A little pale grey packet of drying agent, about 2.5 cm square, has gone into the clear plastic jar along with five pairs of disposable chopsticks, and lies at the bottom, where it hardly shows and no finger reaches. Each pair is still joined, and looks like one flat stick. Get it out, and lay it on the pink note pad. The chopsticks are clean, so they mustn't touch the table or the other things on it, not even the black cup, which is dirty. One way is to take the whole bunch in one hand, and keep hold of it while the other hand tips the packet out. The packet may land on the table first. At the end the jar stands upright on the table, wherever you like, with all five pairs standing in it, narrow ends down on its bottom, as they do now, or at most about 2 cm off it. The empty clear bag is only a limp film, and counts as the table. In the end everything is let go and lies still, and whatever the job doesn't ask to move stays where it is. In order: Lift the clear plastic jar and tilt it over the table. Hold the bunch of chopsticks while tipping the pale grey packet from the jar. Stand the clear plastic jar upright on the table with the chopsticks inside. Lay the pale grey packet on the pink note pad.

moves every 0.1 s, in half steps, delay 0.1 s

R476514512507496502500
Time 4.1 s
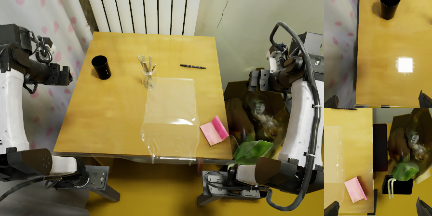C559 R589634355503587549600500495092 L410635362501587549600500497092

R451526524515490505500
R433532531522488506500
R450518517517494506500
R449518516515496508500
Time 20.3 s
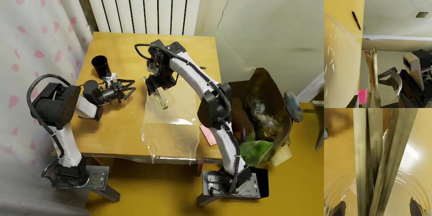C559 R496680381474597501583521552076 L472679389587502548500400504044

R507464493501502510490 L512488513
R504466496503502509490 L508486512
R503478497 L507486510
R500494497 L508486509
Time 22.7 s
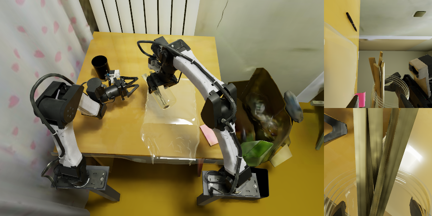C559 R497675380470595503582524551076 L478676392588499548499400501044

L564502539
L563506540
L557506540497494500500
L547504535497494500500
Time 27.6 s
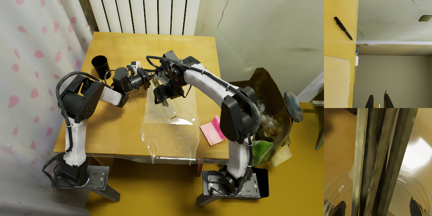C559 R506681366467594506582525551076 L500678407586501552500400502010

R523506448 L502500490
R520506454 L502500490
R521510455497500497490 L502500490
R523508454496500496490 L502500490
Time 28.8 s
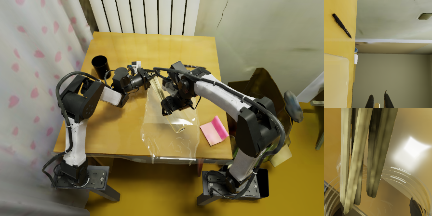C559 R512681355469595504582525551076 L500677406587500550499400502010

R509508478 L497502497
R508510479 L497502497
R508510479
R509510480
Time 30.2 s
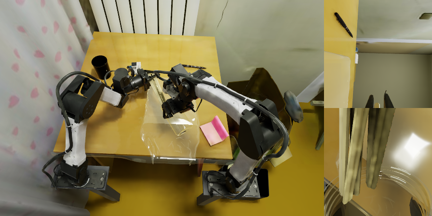C559 R513682353469595502582525551076 L500678406587501550499400502010

L499496501
L499496501
R512498472 L499496501
R521494444497502497490 L500496500
R523486429 L500496500
R527494464494518497490 L500496500
R533510497489532497490 L500496500
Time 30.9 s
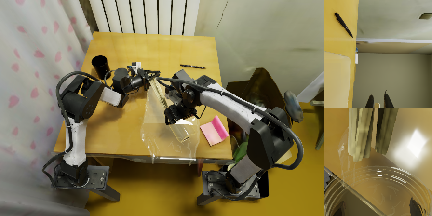C559 R516680343469595502583527548076 L500678406587501550499400502010

R536524524485544495490 L500496500
R540528534482550495490 L500496500
R538528541482552495490 L500496500
R537534542480552497490 L500496500
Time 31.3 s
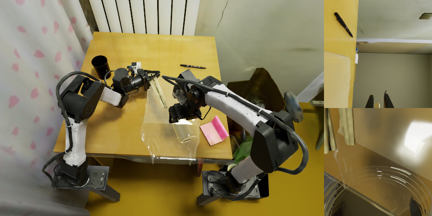C559 R521682346470595502592528529076 L500678406587501550499400502010

R536534543480552497490
R534532545482552498490
R534530545483552497490
R533528546483552497490 L499496501
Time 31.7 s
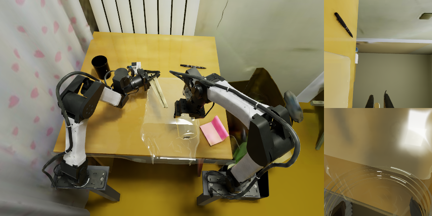C559 R527686352472596501596528502076 L500678406587501550499400502010

R531526548483552497490
R531522553484552498490
R529516557487552501490
R529514560489552500490
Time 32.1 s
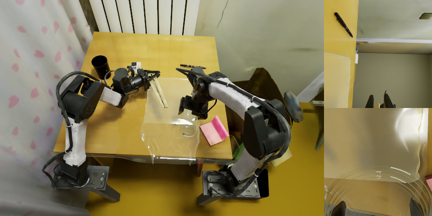C559 R533691357475597498593524472076 L500678406587501550499400502010

R528514559489552500490
R525514556489548500490
R520510547493538501490
R517508544489530505490
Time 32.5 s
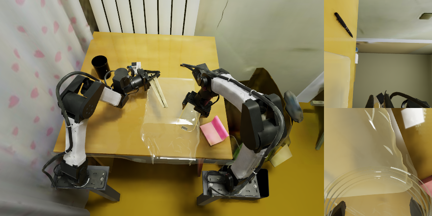C559 R538693362475597498585521451076 L500678406587501550499400502010

R516506540483524508490
R513506537480520511490
R506504527486512511490
R501502527480508519490
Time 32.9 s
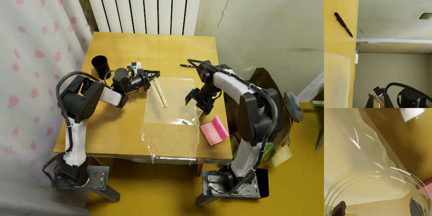C559 R540694366472596492579518441076 L500678406587501550499400502010

R502498526471504525490
R499502528480504522490
R496504528478500526490
R495498524474498530490
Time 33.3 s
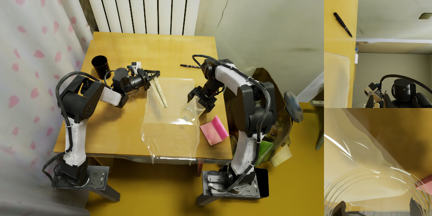C559 R541694367464591477576514436076 L500678406587500550499400502010

R496500528481498526490
R495504524494498520490
R492500518501498513490
R494498517501498510490
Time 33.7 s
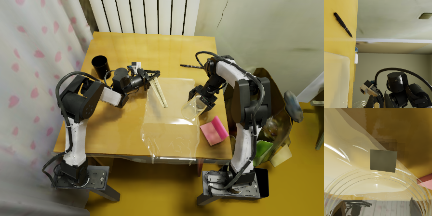C559 R541695368458586472575515435076 L500678406587500550499400502010

R497498517501498507490
R498500516501498507490
R498502513500498506490
R498502513500500506490
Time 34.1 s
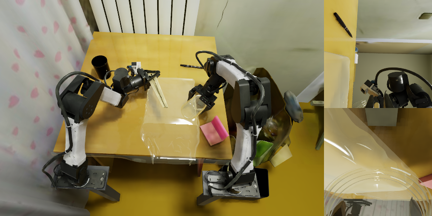C559 R541694368458586472575516436076 L500678406587500550499400502010

R498502513500500506490
R498502513500500506490
R498502513500500506490
R498502513500500506490
R500504511
R501504507
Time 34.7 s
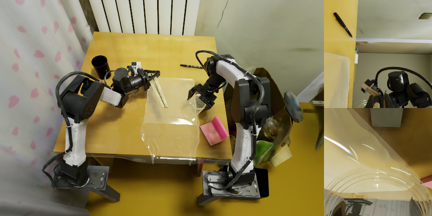C559 R541694369457586473575517436076 L500678406587500550499400502010

R501502504
hold
hold
hold
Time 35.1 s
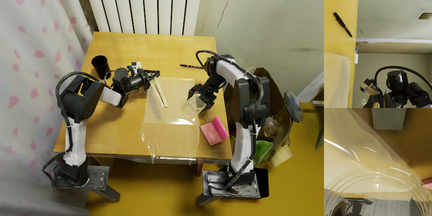C559 R541694370456585472575518436076 L500678406587500550499400502010

hold
hold
hold
hold
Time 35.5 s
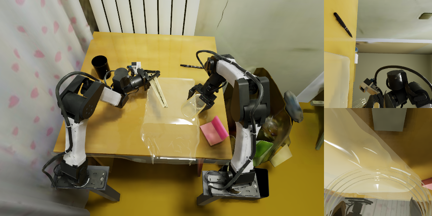C559 R541695370456585473575518436076 L500678406587500550499400502010

hold
R499500496513500490490
R496500493527500482490
R494496479536496474490
R491482464538494470490
R486480459536484471490
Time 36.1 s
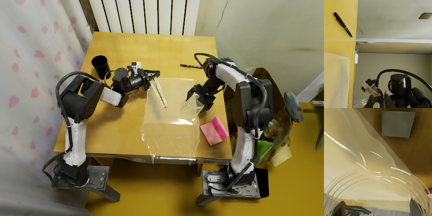C559 R539694370462591487578524442076 L500678406587500550499400502010

R487484454533476474490
R484488451529468481490
R484486451527462485490
R483484453527454488490
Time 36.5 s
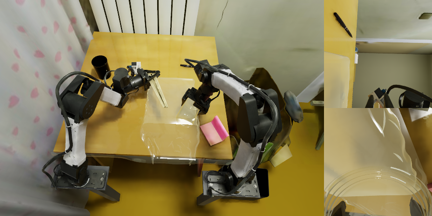C559 R534691363469595496587527458076 L500678406587500550499400502010

R480482453526450489490
R477482453526448492490
R477482453524448494490
R479482454523446495490
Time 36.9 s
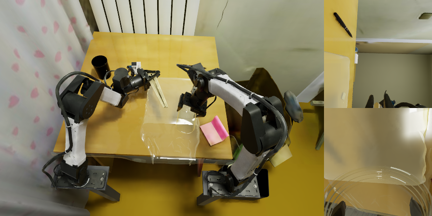C559 R528687355470595498595529487076 L500678406587500550499400502010

R479482454523446495490
R479484451521446496490
R479486448520446495490
R479486448520446495490
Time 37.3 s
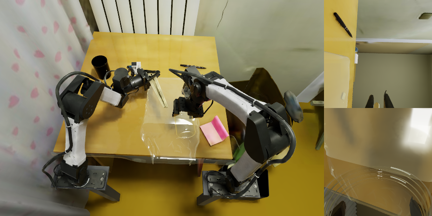C559 R522684349469595499594531516076 L500678406587500550499400502010

R480486447520446495490
R482486449520448495490
R486488453520452495490
R494492462517462495490
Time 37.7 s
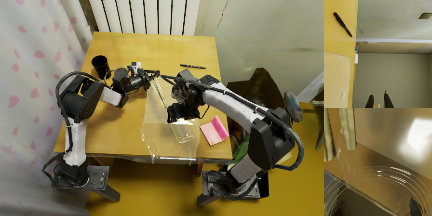C559 R517681343468595499587530540076 L500678406587500550499400502010

R499500482511476495490
R503504497509488495490
R501506504506494495490
R498506510506496495490
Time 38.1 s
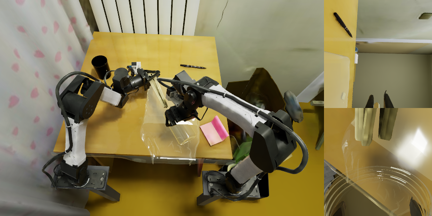C559 R516680342468595499583528549076 L500678406587500550499400502010

R495506515507498496490
R494500520509498497490
R491496522510500499490
R491494520510500499490
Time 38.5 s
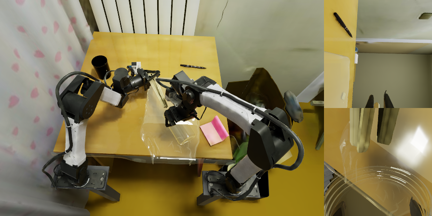C559 R515681343469595498582528549076 L500678406587500550499400502010

R494496514510500499490
R497496511509500497490
R497496511509500497490
R498496510509500497490
R498496510509500497490
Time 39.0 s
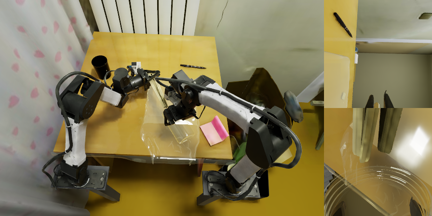C559 R514681344469595499582528549076 L500678406587500550499400502010

R498496510509500497490
R498494510507500499490
R498496510507500499490
R497496508507500499490
R498496507509498497490
R498496507509498497490
R498496507509500497490
R498496507507500499490
R498496507507500499490
R498496507507500499490
R498496507509500497490
R498496507509500497490
R500496508509500497490
R500496508507500499490
R498496507507500499490
R498496507507500499490
R498496507509500497490
R498496507509500497490
R498496507509500497490
R500496508507500499490
R486496532507500499490
R472496554507500499490
R463498574508500500490
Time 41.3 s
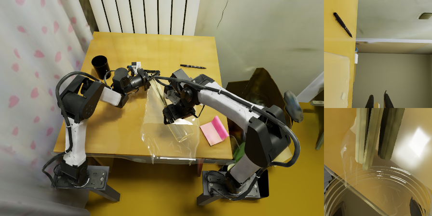C559 R511681349468595500582527550076 L500678406587500550499400502010

R465500580508500500490
R480500560508500500490
R481498562508500500490
R478496570510500502490
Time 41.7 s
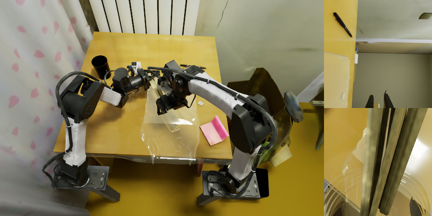C559 R506681358467594502582527551076 L500678406587500550499400502010

R483498560508500500490
R486500555
R484496553
R481494556
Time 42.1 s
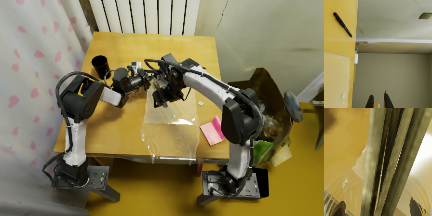C559 R501681369466594505581526552076 L500678406587500550499400502010

R492496541
R490480542499502496490
R484462550496502493490
R484470548
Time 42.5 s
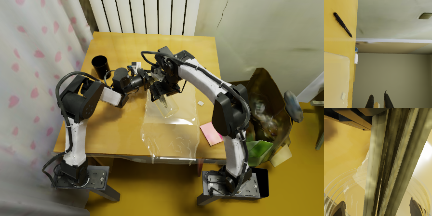C559 R499677374469595501582526551076 L500678406587500550499400502010

R493488531
R503500511
R505498506
R505500506
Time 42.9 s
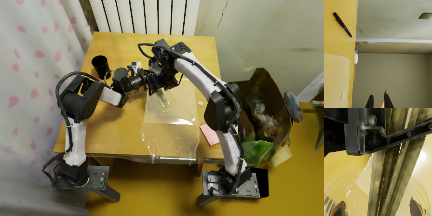C559 R497676378469595503582526551076 L500677406587500550499400502010

R504500504
R504500504
R504500504
R504500504
R504500504
R504500504
R504500504
R504500504
R504500504
R503500503
R501500504
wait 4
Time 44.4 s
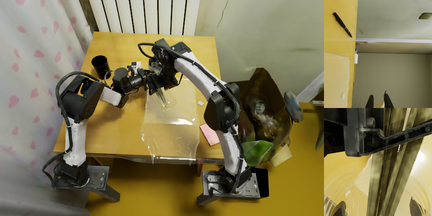C559 R498676378469595503582525551075 L500677406587500550499400502010

L500502500500500500534
L500502500500500500534
L500502500500500500522
hold
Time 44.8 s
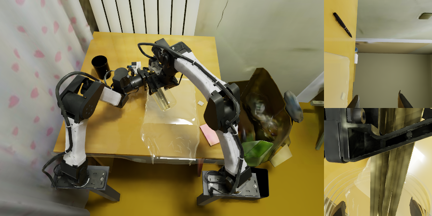C559 R498676378469595503582525551075 L500677406587500550499400502043

hold
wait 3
L474502484
L447500470
L432506457
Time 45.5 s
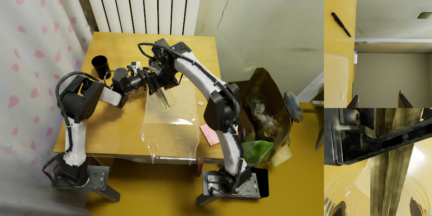C559 R498676378469595503582525551075 L498677404587499550499400501043

L423504457
L424506451
L428508450497504503500
R498500507511502506490 L428506450497504508500
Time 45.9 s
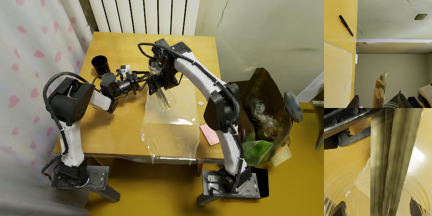C559 R498676378469595503582525551075 L485676398586499551498400501043

R497500517521502511490 L426502448497506514500
R500498511524502511490 L431496450501506518500
R504482510532504514490 L435490451505506528500
R501472516542506518490 L438488452507506537500
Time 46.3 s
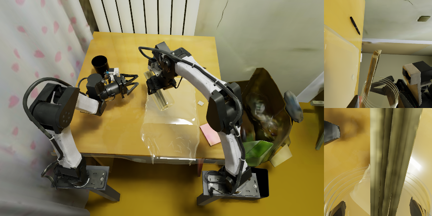C559 R495680383463591516581524554076 L473675392585510551507401508043

R502472514542506518490 L438480454514508544500
R504482513541506517490 L439472459521508546500
R504490513541506517490 L443468469524510549500
R504494510539508515490 L441458479530510549500
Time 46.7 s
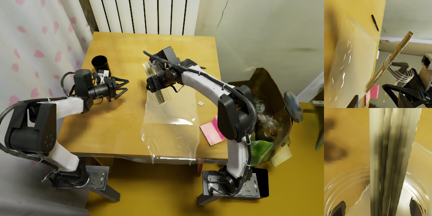C559 R493677390452578541579519558076 L462674383582532547529405515043

R504492510539508515490 L440456486531512550500
R500490511541506517490 L437462488530510552500
R500490511541506517490 L434468491527508555500
R500492508541506517490 L431472491525506556500
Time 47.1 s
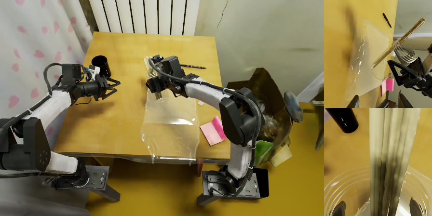C559 R492677396446559560580514559076 L453668378575549545550414510043

R500492508539506515490 L450480500524504540500
R498494510539506515490 L469490508520504527500
R497504511541506514490 L483504508509502516500
R497526511535506511490 L487508507504500510500
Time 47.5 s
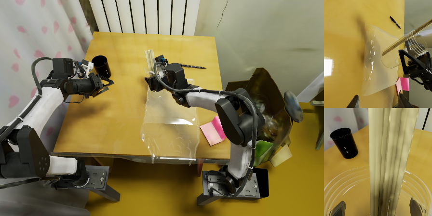C559 R491670402442526577581508559076 L448665377568555548563422500043

R497548508531506507490 L490506507503500506500
R495548510532504508490 L490506507
R493546510535504511490 L491504505
R493552510532504511490 L491506505
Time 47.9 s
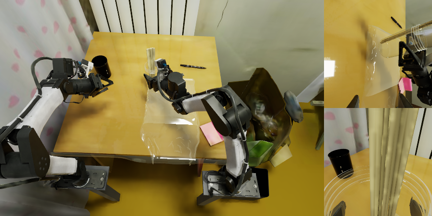C559 R490672406442503581581502558076 L448665377568555548563423500043

R497550503517504503490 L491504505
R497540497507504499490 L491506505
R496508496507502502490 L493504504
R494502497508502503490 L493504504
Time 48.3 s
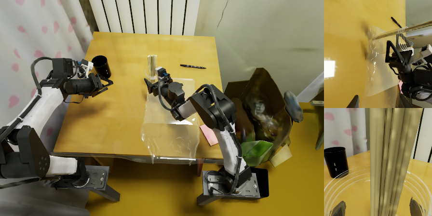C559 R490681407443497582582500557076 L447665377568555548563423499043

R493510496506500503490 L494506505
R493510496 L493506504
R493506496506500503490 L493506504
R493502496506500503490 L493506504
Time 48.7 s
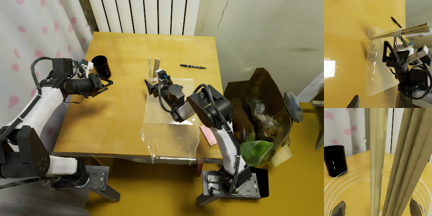C559 R490685407444496583583499556076 L447665377568555548563423499043

R493504496 L493506504
R493504496 L493506504
R495504494 L494504505
R493504493 L496504504
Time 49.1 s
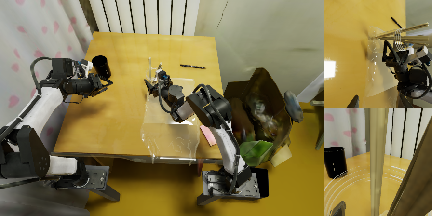C559 R490685407444495582583499556076 L447665377568555548564423499043

R493504493 L497504503
R493504493 L497508503
R496504493 L497508503
R496504493 L499508501
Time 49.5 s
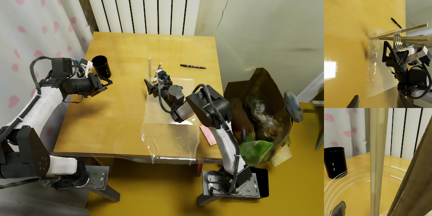C559 R490685407444494582583499556076 L447664378568555549564423498043

R496504493 L499508501
R496504493 L499508501
R496504493 L499508501
R496504493 L499508501
R496504493 L499508501
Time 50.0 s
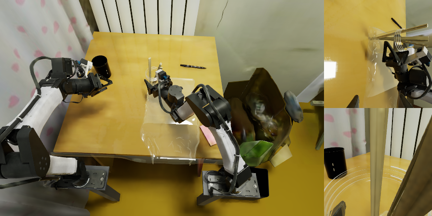C559 R490685407444494583583499556076 L447664378567556549564423499043

R497504494 L499506501
R499504496 L499504501
R500504497
R500504497
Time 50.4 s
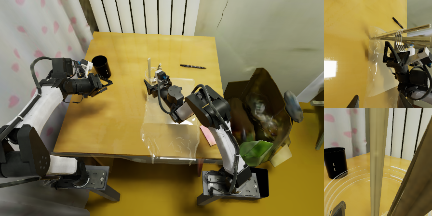C559 R490685407444494583583499556076 L447665378567556548564423500043

R500504497
R500504497
R500504497
R500504497
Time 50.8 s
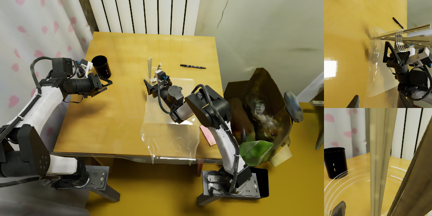C559 R490685407444494583583499556076 L446665378567556548564423500043

R500504497
hold
R501504499
R501504499
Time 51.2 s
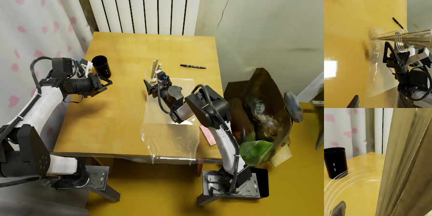C559 R489685407444494583583499556076 L446665378567556548564424500043

R501504499
hold
R501504499
R501504499500500500517
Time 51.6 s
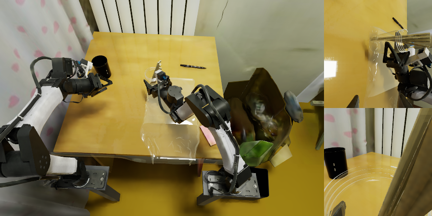C559 R490685407444494583583499556077 L446665378567556548564424500043

R501504499500500500517
R501504499500500500513
hold
hold
